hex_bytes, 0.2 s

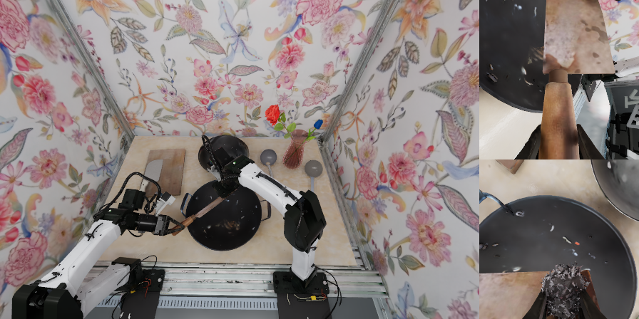R -60 723 429, -26 94 22, 73 4 69, 30. L -214 731 279, 87 49 7, 48 -79 -38, 33. Camera 875, 1 77 64, 100 -1 0

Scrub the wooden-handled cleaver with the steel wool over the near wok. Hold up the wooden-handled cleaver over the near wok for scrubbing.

7F66A08117FD7E1816FFF86C7FE87180C8007F4FFF
